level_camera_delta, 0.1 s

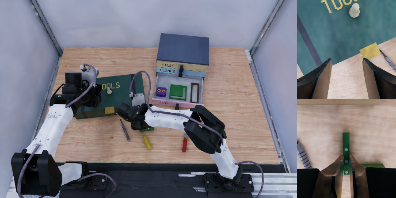R -55 946 433, -6 85 52, 99 -1 13, 10. L -252 813 500, 20 72 67, 96 0 -28, 51. Camera 974, -1 85 52, 100 1 0

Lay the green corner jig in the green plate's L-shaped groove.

R501495499500500500490 L500500500500500500501
